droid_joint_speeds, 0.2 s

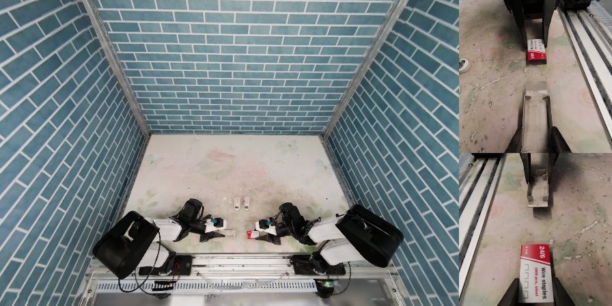R joints 37 82 6 29 -42 -35, 117 -72 14, -1 84 -54, 100 0 -2, 31. L joints -31 77 8 17 49 45, 124 83 27, -4 -85 -52, -100 5 -2, 28. Camera -133 65 884, 63 -1 -77, -1 -100 1

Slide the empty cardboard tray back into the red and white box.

[0.00, 0.00, 0.00, 0.00, 0.00, 0.00, 0.68, -0.55, -0.18, 0.51, -0.69, -0.47, -0.18, 0.70]
